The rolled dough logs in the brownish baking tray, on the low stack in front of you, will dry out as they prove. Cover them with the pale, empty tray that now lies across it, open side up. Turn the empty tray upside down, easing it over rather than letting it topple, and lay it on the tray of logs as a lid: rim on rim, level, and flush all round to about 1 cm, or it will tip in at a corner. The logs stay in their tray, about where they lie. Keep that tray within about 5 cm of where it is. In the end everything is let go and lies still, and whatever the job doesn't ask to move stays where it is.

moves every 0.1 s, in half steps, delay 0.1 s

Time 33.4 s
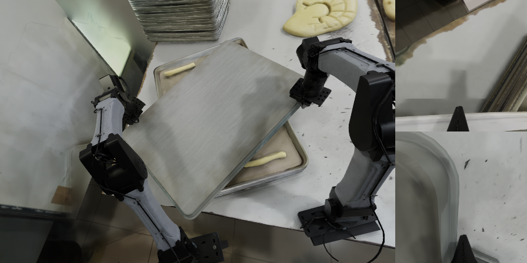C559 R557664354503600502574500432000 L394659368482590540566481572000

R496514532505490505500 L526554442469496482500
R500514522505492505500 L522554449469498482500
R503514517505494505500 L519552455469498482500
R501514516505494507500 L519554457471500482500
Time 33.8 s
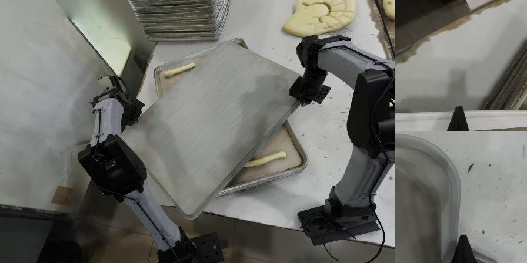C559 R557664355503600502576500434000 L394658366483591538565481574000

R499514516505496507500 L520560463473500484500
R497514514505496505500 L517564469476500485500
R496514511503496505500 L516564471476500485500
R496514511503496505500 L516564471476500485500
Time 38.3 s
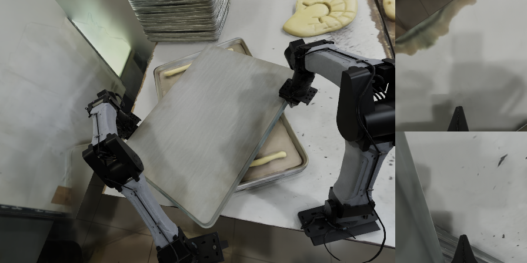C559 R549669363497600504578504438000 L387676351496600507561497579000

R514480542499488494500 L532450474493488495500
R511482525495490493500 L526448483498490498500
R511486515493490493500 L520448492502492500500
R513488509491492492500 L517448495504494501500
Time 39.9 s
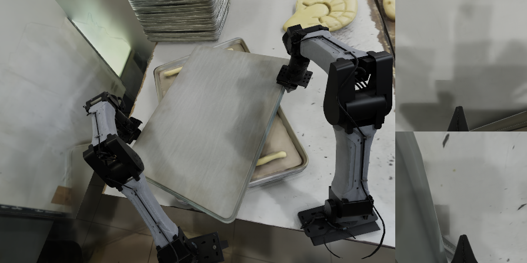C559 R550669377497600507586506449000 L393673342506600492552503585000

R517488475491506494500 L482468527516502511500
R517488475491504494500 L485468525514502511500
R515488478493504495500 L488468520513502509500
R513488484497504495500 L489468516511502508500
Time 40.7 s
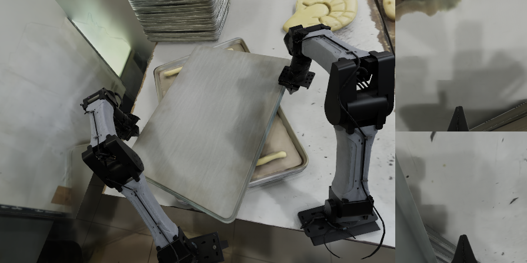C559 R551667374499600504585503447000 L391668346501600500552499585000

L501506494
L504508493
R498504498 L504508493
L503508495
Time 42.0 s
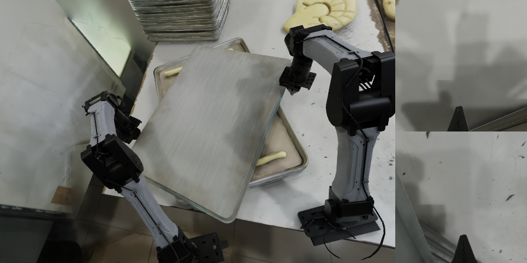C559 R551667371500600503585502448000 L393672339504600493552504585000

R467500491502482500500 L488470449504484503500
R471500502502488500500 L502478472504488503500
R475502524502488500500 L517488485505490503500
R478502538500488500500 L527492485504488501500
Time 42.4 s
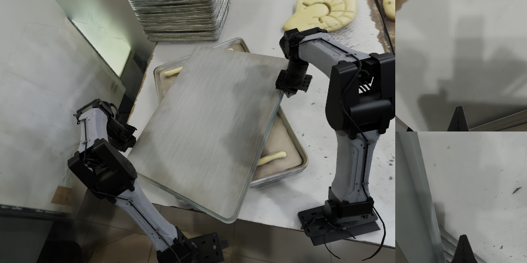C559 R547667370499600504588502452000 L390669333503600495546504588000

R483504564500482500500 L539492477502482498500
R489520573494476499500 L548492473500478498500
R486532579500472500500 L555494472499476496500
R483532582507472504500 L558496475499474494500
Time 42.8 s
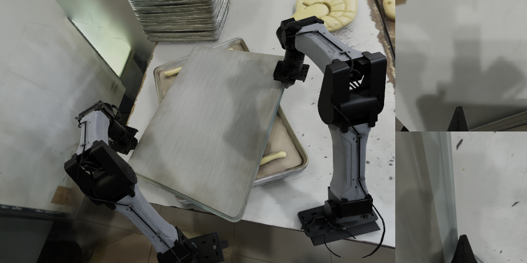C559 R548663381502600507591501458000 L394669329500600495540505592000

R478528579518470504500 L559496479499474494500
R474526580524470505500 L557498479502474492500
R472528570521474506500 L552498484500478492500
R469528571523476507500 L550500486500482492500
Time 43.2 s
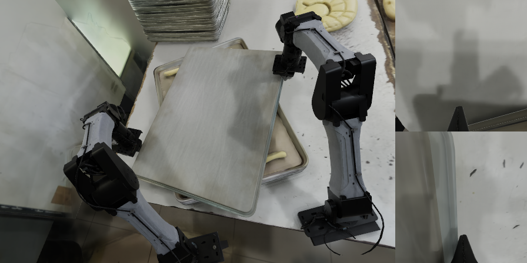C559 R548663389502599515595502468000 L398668326498600495530505595000

R468530569523478507500 L545500489500484490500
R466530569521480506500 L546502485500486490500
R467532561519482508500 L544500486500486490500
R467534553515484507500 L541500488500488490500
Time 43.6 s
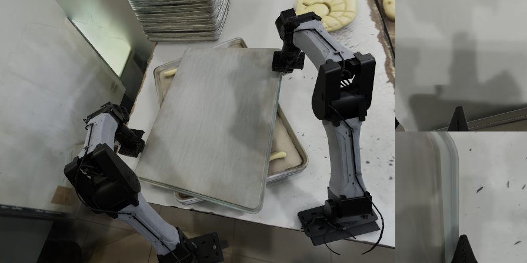C559 R547662395502597523596504474000 L401668325498600495525505597000

R465532550515484507500 L539500489500490490500
R467534544511486508500 L536500491500492490500
R473536535509486508500 L528500493500494490500
R480536529505488507500 L522502494500494490500
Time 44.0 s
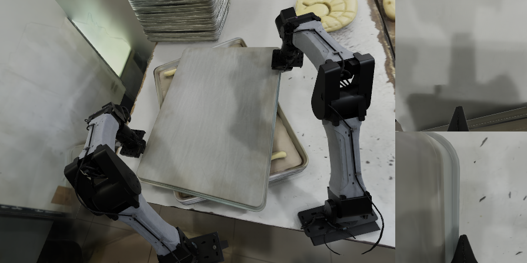C559 R547662399502596528597505477000 L402668325498600495523505597000

R481536525504490509500 L519502496500496490500
R480536520502490509500 L519502496500496490500
R478538518500490508500 L519500496500496490500
R478534516501490506500 L519502496500496490500
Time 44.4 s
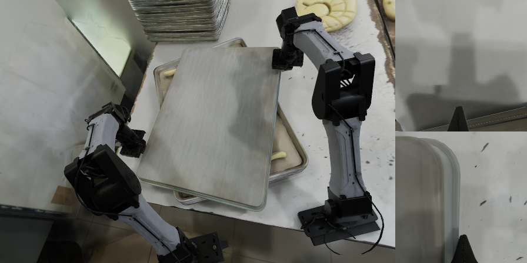C559 R548662400501595530597506478000 L402668325498600495523505597000

R478534516501492506500 L519500496500496490500
R476534516501492506500 L519502496500496490500
R479534514499492506500 L519500496500496490500
R478530508499494506500 L517502495500496490500
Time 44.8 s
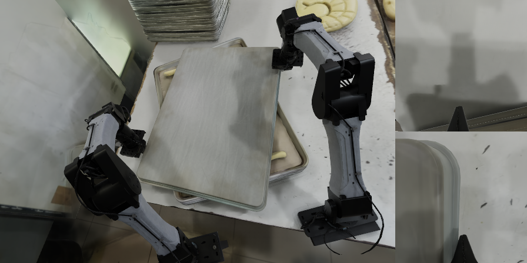C559 R548664401500595531598507479000 L402668325498600495522505597000

R479522504499494506500 L517502495500496490500
R482506500499496506500 L515502495500496492500
R484500497 L513502495499498494500
R487500495 L511502494
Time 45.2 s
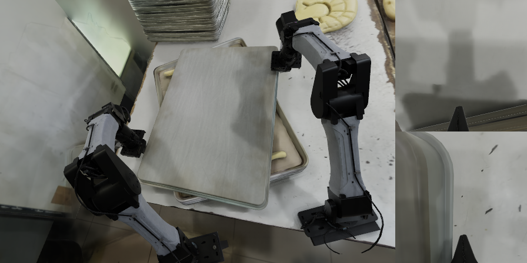C559 R547667402498595531598508481000 L403668325500600496520504598000

R489500494 L511502494
R491498494 L509502494
R491498494 L509500496
R493498495 L507502495
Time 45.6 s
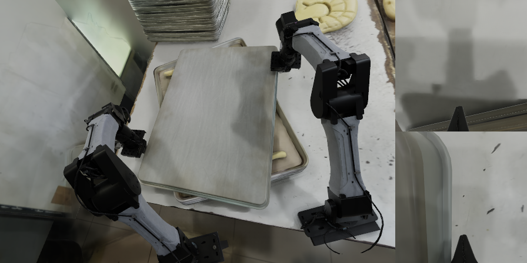C559 R546667402497595531598509481000 L403668325501600496520503598000

R493498495 L505500497
R495498495 L502500498
L500500500
hold
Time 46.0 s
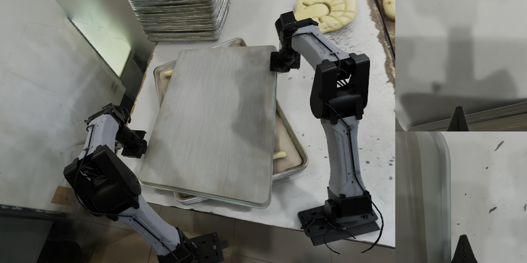C559 R545667402496595530598510482000 L404668324503600496520504598000

hold
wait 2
R502498470491502496500 L495500497
R502498439480502496500 L491498494
R503498415472502496500 L487498491
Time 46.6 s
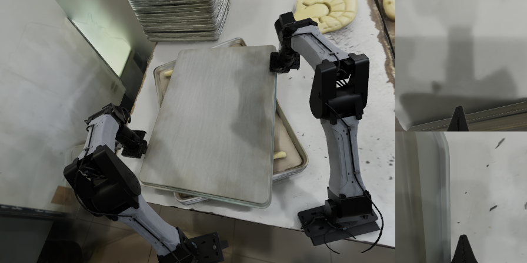C559 R545668399497596526598508481000 L404668324503600496520504598000

R498490398466504497500 L490496488
R494476397468504496500 L493496482
R495466401470504496500 L494494480
R496466430480504498500 L499494484
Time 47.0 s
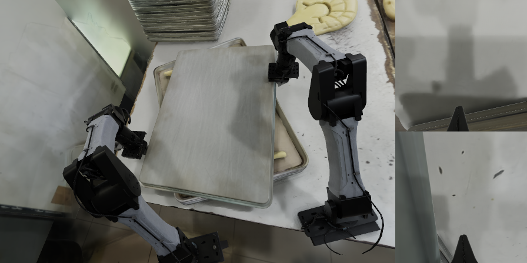C559 R542671385499600508598502481000 L405668323504600495520504598000

R498470461490506498500 L502496490
R495474493498502500500 L511498488500498502500
R489474512502498500500 L519498486500496502500
R490474539510492502500 L530498482500490502500
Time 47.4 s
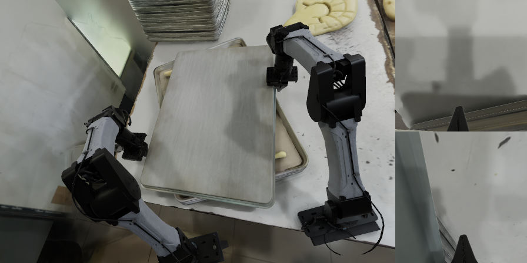C559 R540668381500600503598500481000 L406667320503600495519504598000

R493488556516486501500 L535498480499484504500
R494500560520482502500 L536498483501480504500
R494502562526478503500 L535500487504478503500
R490504569530478502500 L534500493505478503500
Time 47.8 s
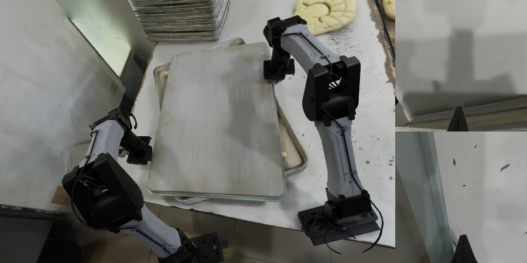C559 R538665389500599511599502487000 L412667315503600492512507599000

R490504571530478502500 L531500496505478503500
R492506562526482501500 L522502504507482504500
R491508553522482502500 L517502507508484502500
R491510547520484502500 L512502511510486502500
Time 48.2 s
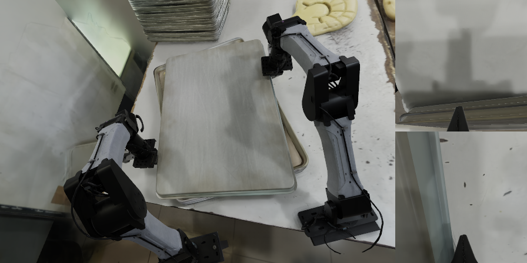C559 R536664396498597523600504496000 L417667312503600491503509600000

R493512544518486502500 L512500513510488502500
R494512540516488501500 L509500514509490504500
R495514536514490501500 L509500516509492504500
R496516528510492500500 L505502517509494504500
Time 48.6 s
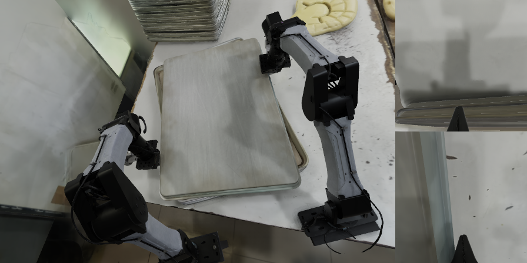C559 R535664401496595529600504501000 L420667311503600491499509600000

R504516519506494499500 L494502519510496502500
R511518515504494501500 L486502520510496502500
R516518511 L482502521510498502500
R516518509 L482502521510498502500
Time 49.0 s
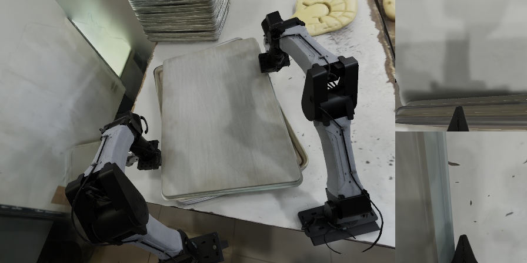C559 R535664402495595532600504503000 L420667310503600491498509600000

R516518509 L482502521510498502500
R517516507 L482502521509498504500
R515514505 L482502521509498504500
R515514505 L482502521509498504500
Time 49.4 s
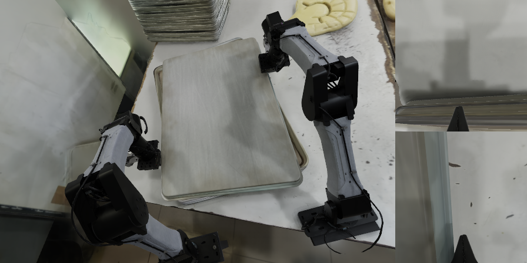C559 R535664403495595532600504504000 L420667310504600491497509600000

R515514505 L482502521509498504500
R515512505 L482502521509498504500
R514506503 L482500517507500505500
R514504503 L485500511503500505500
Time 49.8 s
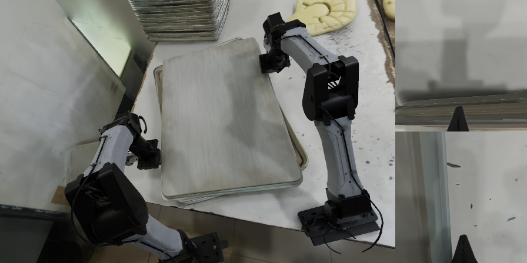C559 R535665403493594532600506505000 L420667312505600495497505600000

R512504500 L487500505
R512504500 L487500504
R512502500 L487500502
R510500500 L490500500
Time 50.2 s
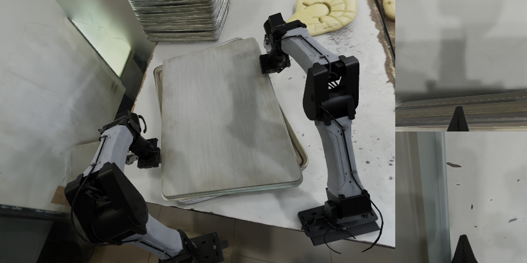C559 R535666403492594532600506506000 L420667314505600496496504600000

R510498500 L491500496
R510498500 L493500496
R510496500 L495500497
R508496500 L496500497
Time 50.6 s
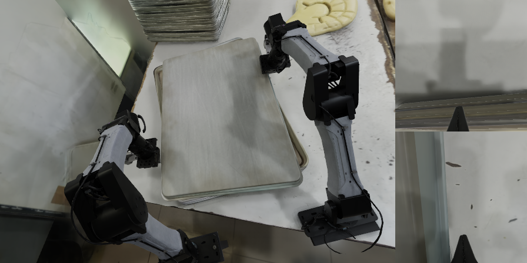C559 R535666403492594532600506506000 L419667314504600496496504600000

R506496499
R504496499
R504496499
R504496501
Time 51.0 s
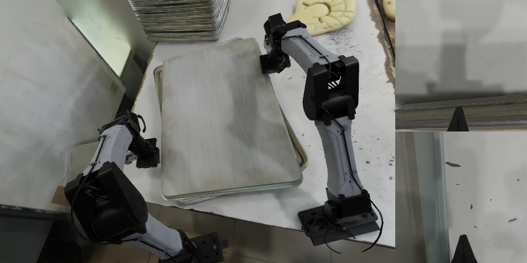C559 R535666403493595532600506505000 L419667313503600496497505600000

R502496500
R502496502
R500496502
R500496502
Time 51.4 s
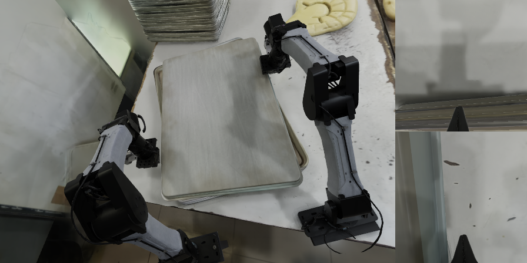C559 R536666403493595531600505505000 L419667313503600495497505600000

R499496504
R499496504
R500496502 L502464478500506500500
R500496502 L502428460500512500500
L527400436502524500500
L551382420508532502500
L573410419506536501500
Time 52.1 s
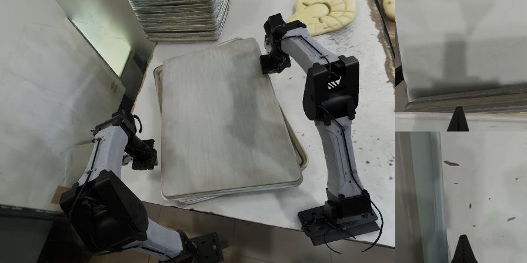C559 R536666403493595531600505505000 L420656307502600497504503600000

L586452419500534500500
L589488424492532498500
L564500444492522498500
L561498449498520500500
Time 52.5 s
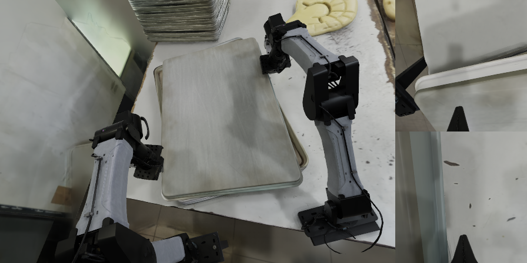C559 R536666403493595531600505505000 L433649297502600496522503597000

L563498449502520500500
L575500442502524500500
L560498455502516498500
L558500455502514498500
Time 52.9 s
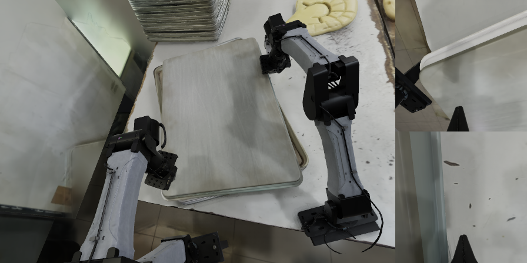C559 R536666403493595531600505505000 L444649290501600497537503593000

L562502453502512498500
L577504444502518498500
L560500455502512498500
L558506457500508498500
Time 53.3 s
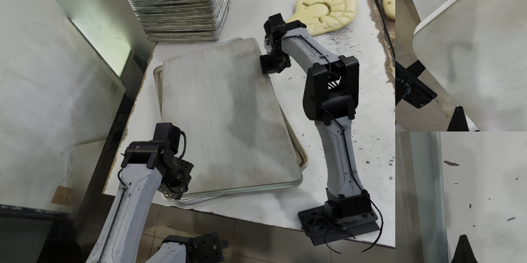C559 R536666403493595531600505505000 L454649284500600498549502587000

L564514458500508498500
L577520452500512498500
L560514465502506498500
L555528480505498497500
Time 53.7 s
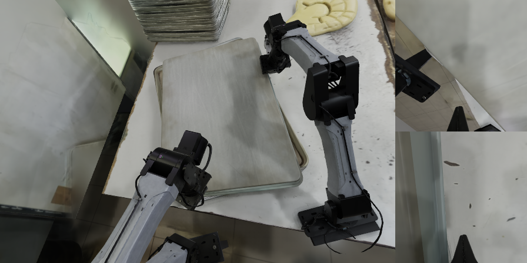C559 R536666403493595531600505505000 L465650277499600496559504581000

L555546493505496497500
L546546495505496497500
L533544509505494497500
L521542518505492495500
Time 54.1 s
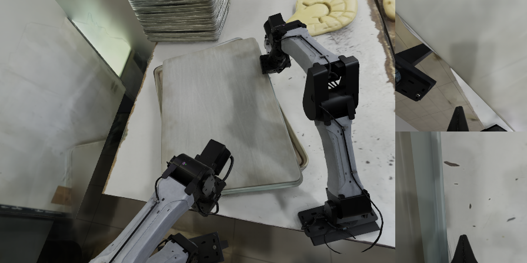C559 R536666403493595532600505505000 L471656276498600496560504580000

L513532525505492495500
L509522526505494497500
L505510527505494495500
L503504527505496497500
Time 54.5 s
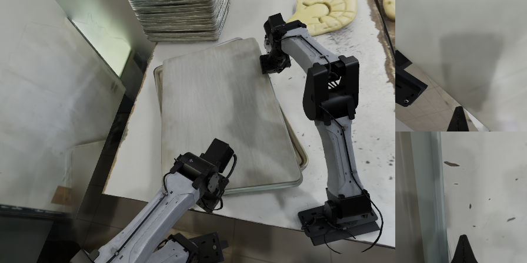C559 R536666403493595532600505505000 L472660278498600495558505581000

L504502531507498495500
L507500538509500496500
L505500544511500496500
L506500550513500496500
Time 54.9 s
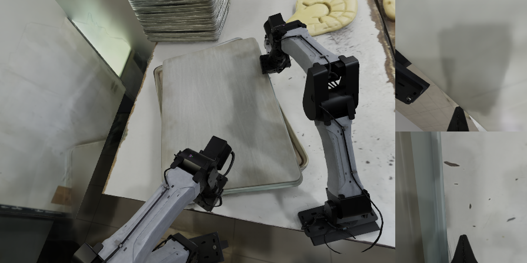C559 R536666403493595532600505505000 L471660278498600491557509582000

L508500551515500495500
L508502551517502495500
L509502547519502496500
L509502545519500496500
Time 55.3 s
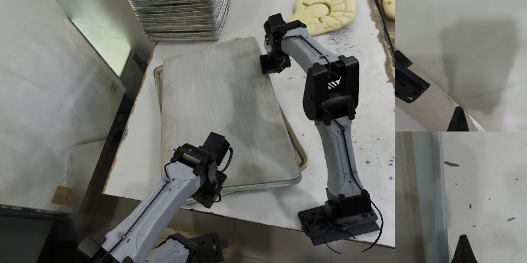C559 R536666403493595532600505505000 L471660279498599489557510581000

L511502537519500496500
L512502531519500496500
L513502529519500496500
L513502529519500496500
L510502531519500496500
L510502531519498496500
L510502531519498496500
L510502531519498496500
L511502529517498495500
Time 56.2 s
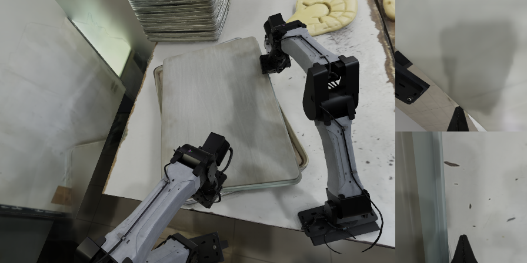C559 R536666403493595532600505505000 L471660280498600491558508581000

L511502529515498495500
L509502524511500496500
L507502518507500497500
L505502507
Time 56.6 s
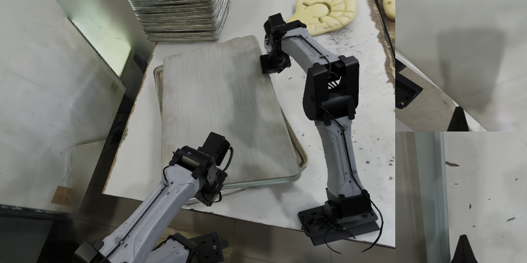C559 R536666403494595532600505505000 L472660283500600497557502582000

hold
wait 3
L495472493
L490444488498496500500
L489434485
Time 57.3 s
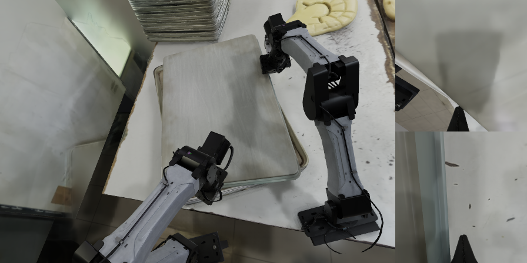C559 R536666403494595532600505505000 L472659284500600499557501582000

L458438485496490499500
L425456479489482502500
L398470467482478507500
L420476460480488506500
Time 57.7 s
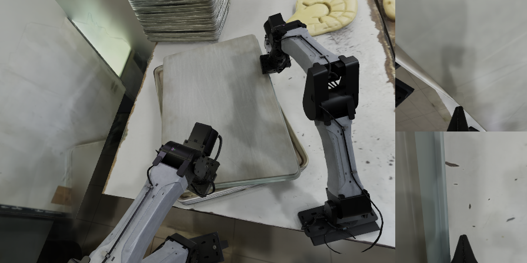C559 R536666403494595532600505505000 L465652290502600507547493588000

L427480465481492502500
L426484473482490500500
L415486479482484498500
L440488474480492498500
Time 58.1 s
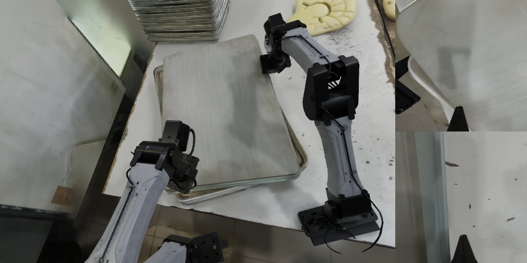C559 R536666403494595532600505505000 L452650293500600507536493593000

L444492476480494496500
L441494480478492496500
L427494487481484494500
L450492484483490493500
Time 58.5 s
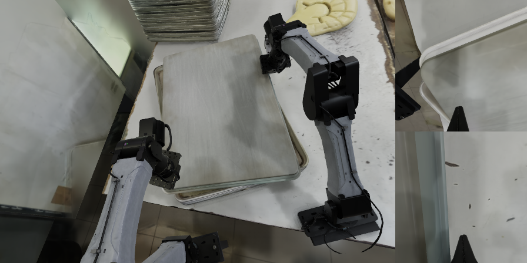C559 R536666403494595532600505505000 L439650296498600505526495597000

L454494487485490493500
L451494490485488491500
L435496497485484491500
L455496491485488491500
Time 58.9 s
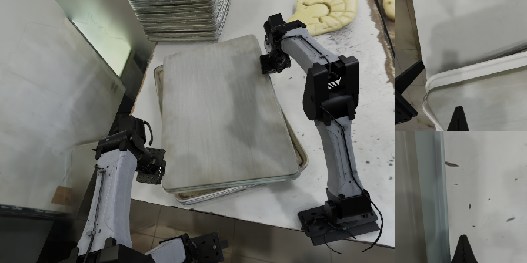C559 R536666403494595532600505505000 L427650299497600504515497599000

L464512495488488489500
L467528500488484489500
L465536503488480489500
L485554505490474488500
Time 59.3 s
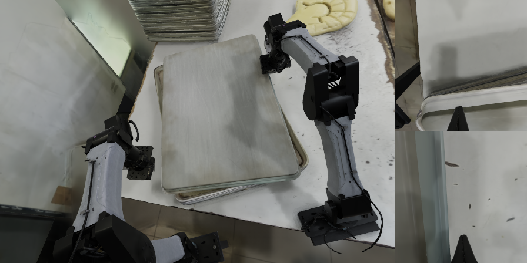C559 R536666403494595532600505505000 L419655302497600502506498600000

L505562503494470491500
L518548493492476490500
L528542481488484487500
L533534480488492487500
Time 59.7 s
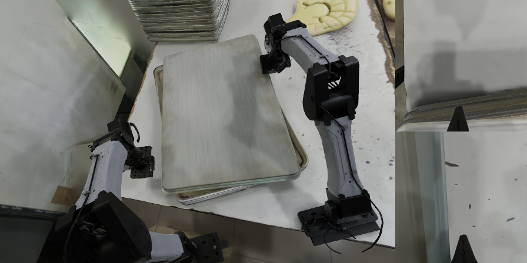C559 R536666403494595532600505505000 L416663306497600503494496600000

R500500500498496498500 L540524475488496487500
R500498500499492496500 L545518470486496487500
R491500502501492496500 L550510465486496487500
R483510503501490496500 L555506460486494487500
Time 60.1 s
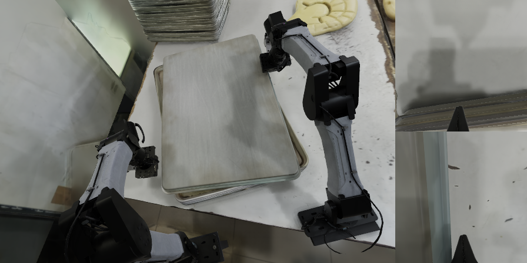C559 R536664404493594534600505506000 L419666307496600505493495600000

R480516506501490496500 L554502454486490487500
R477516514505488497500 L551494451488488489500
R475516522509486496500 L555492448487488485500
R473522525509486498500 L564494444485488483500
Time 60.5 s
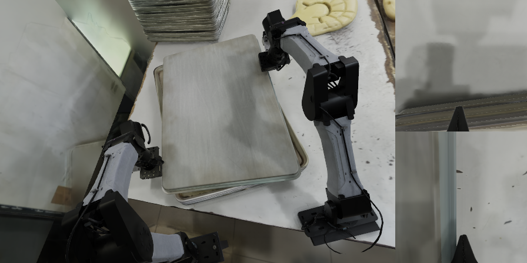C559 R535663405494593536600503509000 L421666306493600506489494599000

R468524526511486498500 L567498442484488480500
R462526525511484498500 L569500440484488480500
R456530524508484500500 L567502440482488478500
R453534519506484501500 L565504440482490478500
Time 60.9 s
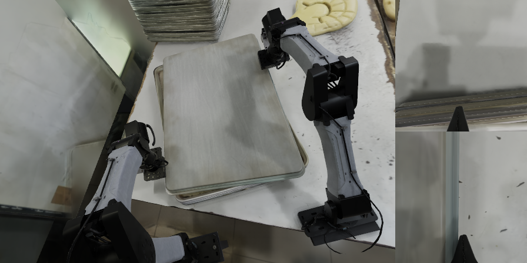C559 R535661409495591542599499512000 L424665305491599507484492598000

R453536511502486502500 L560506443480492478500
R449538512502484502500 L561506441480494478500
R445540511501484504500 L563506441480494478500
R442540513501484504500 L563506439480494478500
